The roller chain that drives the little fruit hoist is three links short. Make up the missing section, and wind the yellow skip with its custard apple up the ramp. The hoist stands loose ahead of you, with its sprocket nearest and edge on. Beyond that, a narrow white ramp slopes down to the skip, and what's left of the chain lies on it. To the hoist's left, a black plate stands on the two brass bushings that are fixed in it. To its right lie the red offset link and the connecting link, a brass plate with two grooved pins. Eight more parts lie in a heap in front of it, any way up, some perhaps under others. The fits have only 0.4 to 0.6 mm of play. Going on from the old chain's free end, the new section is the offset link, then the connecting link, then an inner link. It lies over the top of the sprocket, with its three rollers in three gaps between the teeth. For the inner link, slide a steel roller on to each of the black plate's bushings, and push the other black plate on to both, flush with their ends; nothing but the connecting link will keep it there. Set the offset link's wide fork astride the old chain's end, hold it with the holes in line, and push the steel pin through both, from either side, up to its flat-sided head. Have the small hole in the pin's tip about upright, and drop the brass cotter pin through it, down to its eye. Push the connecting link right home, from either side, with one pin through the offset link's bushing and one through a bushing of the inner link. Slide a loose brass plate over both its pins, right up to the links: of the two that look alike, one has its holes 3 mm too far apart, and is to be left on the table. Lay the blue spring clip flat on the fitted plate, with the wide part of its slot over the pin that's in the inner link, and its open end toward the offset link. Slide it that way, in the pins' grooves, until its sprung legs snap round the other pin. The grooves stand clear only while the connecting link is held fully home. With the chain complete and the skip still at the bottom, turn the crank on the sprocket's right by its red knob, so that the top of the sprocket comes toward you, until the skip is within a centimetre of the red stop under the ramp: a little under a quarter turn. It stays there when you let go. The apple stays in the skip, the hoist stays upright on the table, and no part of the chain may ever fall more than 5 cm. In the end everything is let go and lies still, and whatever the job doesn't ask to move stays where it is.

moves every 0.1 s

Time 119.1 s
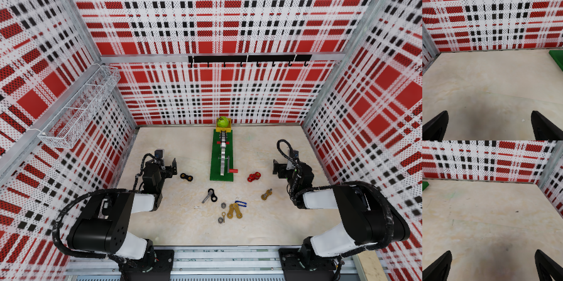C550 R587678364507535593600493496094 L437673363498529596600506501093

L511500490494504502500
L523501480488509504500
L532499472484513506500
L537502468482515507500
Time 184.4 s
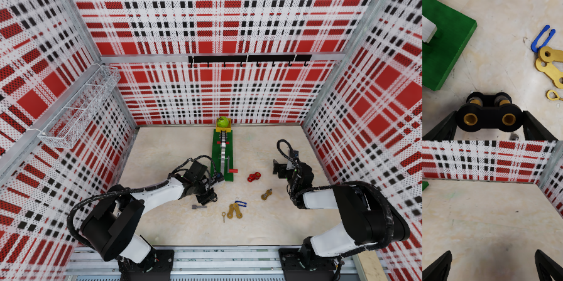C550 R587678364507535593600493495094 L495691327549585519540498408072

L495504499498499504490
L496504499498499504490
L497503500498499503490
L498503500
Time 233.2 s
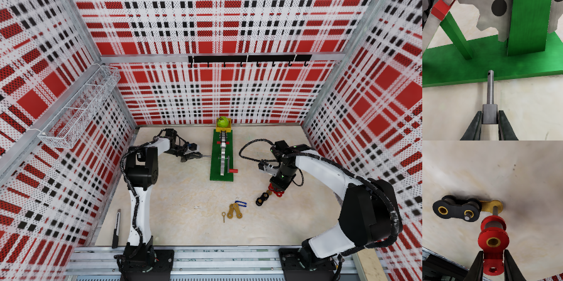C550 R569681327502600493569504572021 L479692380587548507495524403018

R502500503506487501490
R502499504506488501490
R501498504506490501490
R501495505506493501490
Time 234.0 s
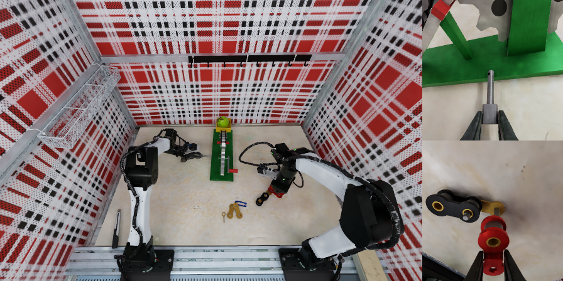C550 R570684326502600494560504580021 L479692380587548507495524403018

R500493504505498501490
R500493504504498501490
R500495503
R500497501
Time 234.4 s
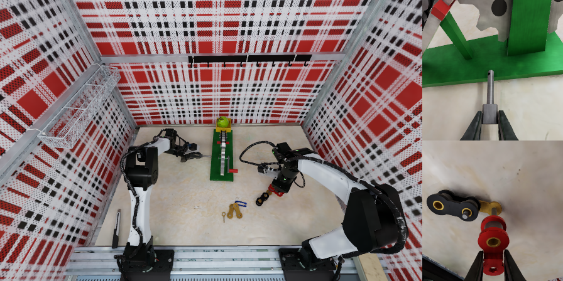C550 R570682327501600498559501581021 L479692380587548507495524403018

hold
hold
R501501501
R502504500
R501505500
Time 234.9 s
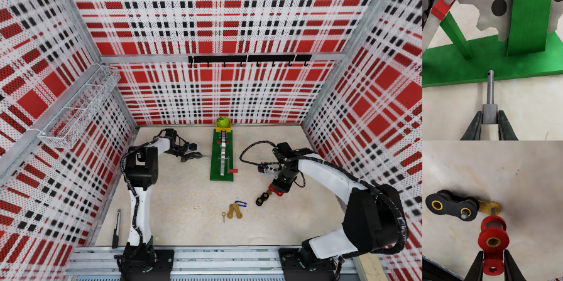C550 R571682327501600498559501581021 L479692380587548507495524403018

R501506500
R500504500
R500503500
R500503499
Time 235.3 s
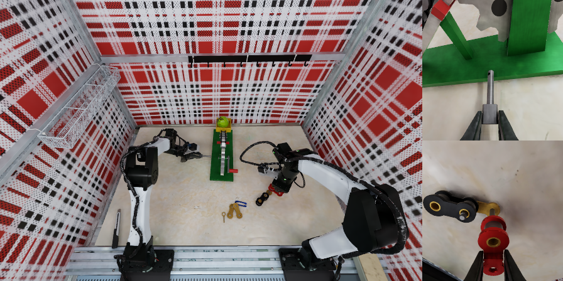C550 R571683328501600499559500581021 L479692380587548507495524403018

R500503498
R500504498
R500504498
R500503499
R500503500
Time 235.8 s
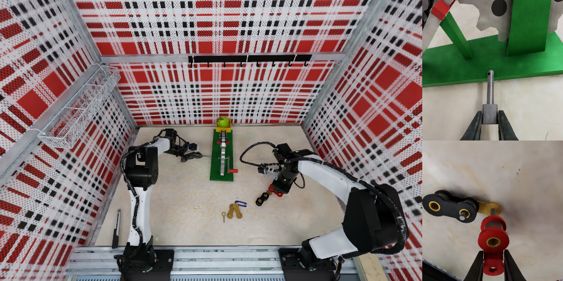C550 R571684327501600499558501581021 L479692380587548507495524403018

R500503500
R500504500
R500504499
R500504500
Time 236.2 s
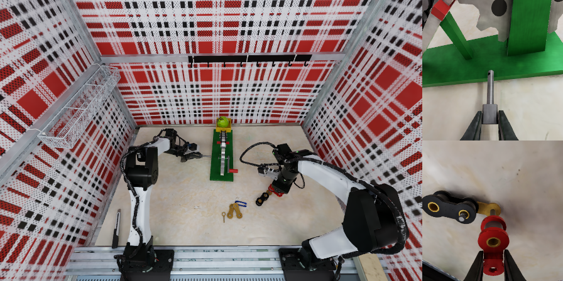C550 R571684327501600499558500581021 L479692380587548507495524403018

R500504500
R500504500
R500504499
R500504499
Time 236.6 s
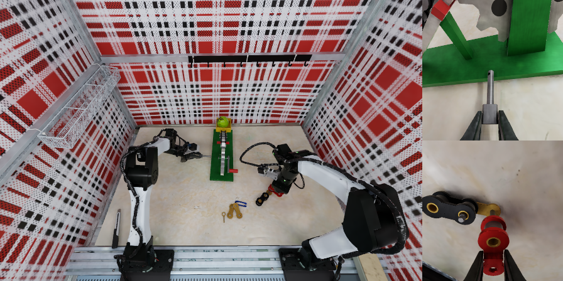C550 R571684327501600499558500581021 L479692380587548507495524403018

R500503499
R500503500
R500503500
R500502500
hold
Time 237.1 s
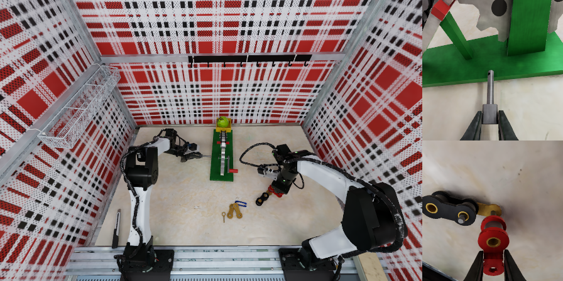C550 R571685327501600498558501581021 L479692380587548507495524403018

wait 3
R500503500
R500507500
R500511500
R500513500
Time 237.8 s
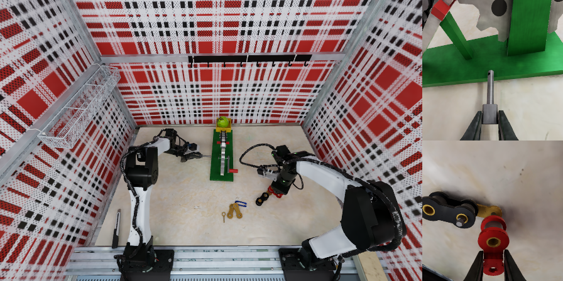C550 R571687327501600498558501581021 L479692380587548507495524403018

R500513500
R500512501
R500508501
R500508501
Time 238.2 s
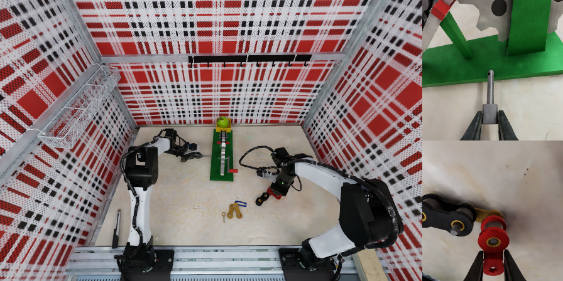C550 R571691327501600498559501581021 L479692380587548507495524403018

R500508501
R500508500
R500507500
R500505500
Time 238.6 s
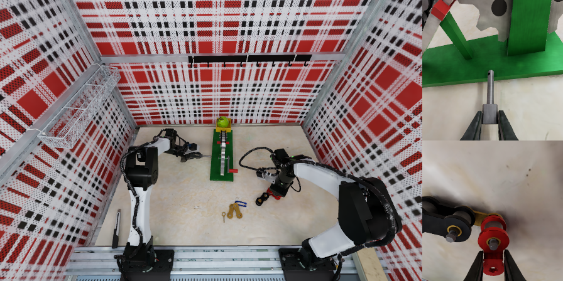C550 R571693327501600498559501581021 L479692380587548507495524403018

R500505500
R500505500
R500504500
R500502500
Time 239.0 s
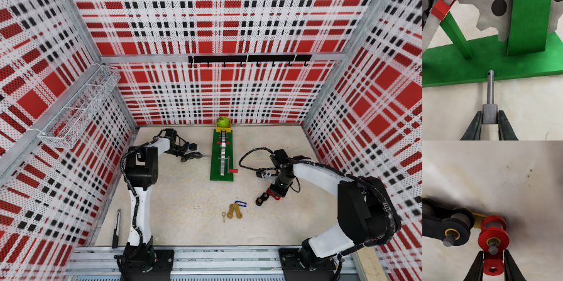C550 R571694327501600498559501581021 L479692380587548507495524403018

hold
hold
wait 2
R500501500500500500514
R500501500500500500511
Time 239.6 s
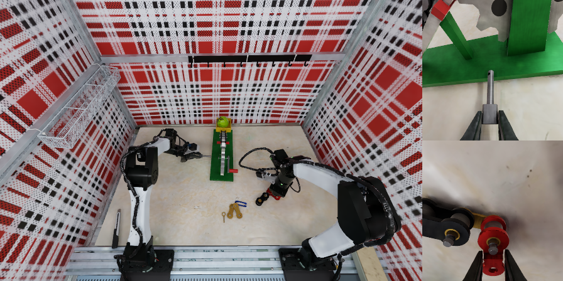C550 R571694327501600499559501581027 L479692380587548507495524403018

R500501499500500500508
R500501498
R500500498
hold
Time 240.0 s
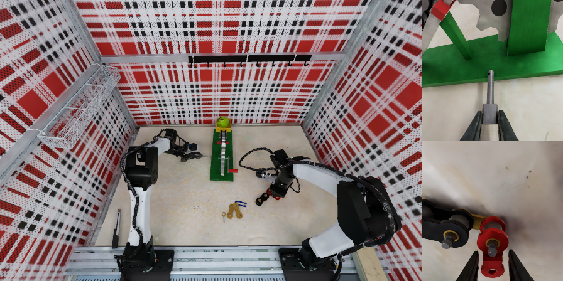C550 R571694328501600499559500581032 L479692380587548507495524403018

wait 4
R500486499
R500472499
R487469494500506501500
R475471488501513503500
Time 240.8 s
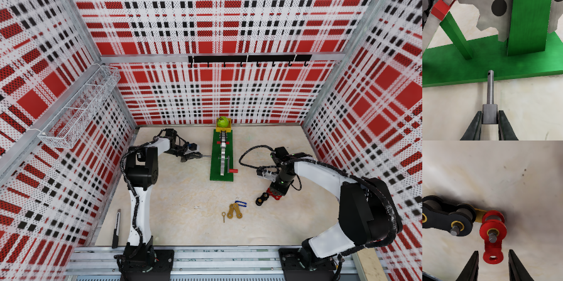C550 R571690327501600497560502580032 L479692380587548507495524403018

R464481478500519504500
R459489475500523505500
R470493481500520504500
R471496481500522504500
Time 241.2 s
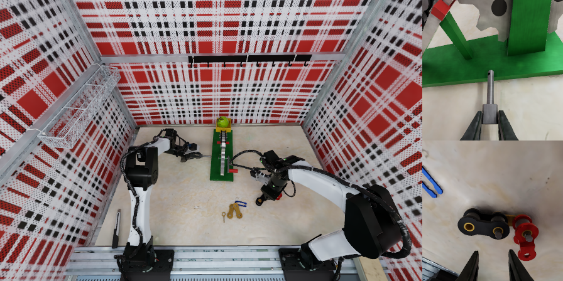C550 R559686321499600497570503571032 L479692380587548507495524403018

R468496481500524505500
R472496484501519504500
R468495485501520505510
R466495486502523506510
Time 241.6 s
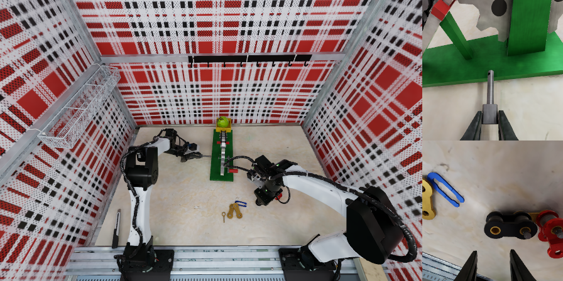C550 R551686315497600496583504556038 L479692380587548507495524403018

R470495489502519506507
R467495487502521506500
R465495486503523506500
R469495489503519506500
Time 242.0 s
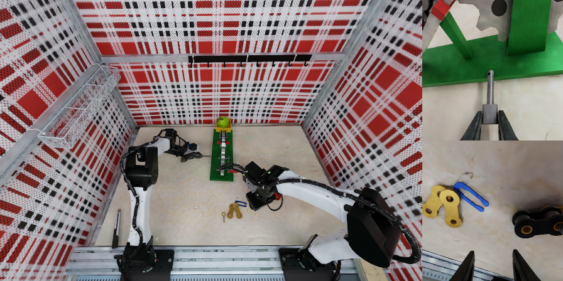C550 R541686309495600497591506542041 L479692380587548507495524403018

R469495489503520506500
R471495491503520506500
R470495489503519506500
R475501493503515505500
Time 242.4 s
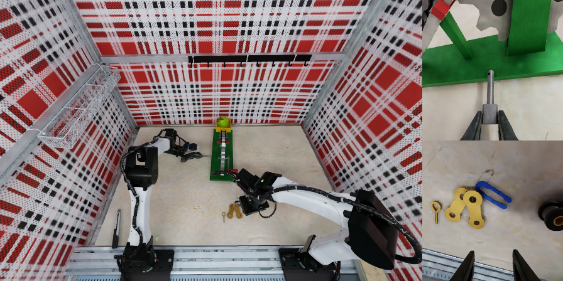C550 R533686304492600498596508527041 L479692380587548507495524403018

R481506498502513505500
R486510501502510504500
R489512500502507503500
R489511500502505503500
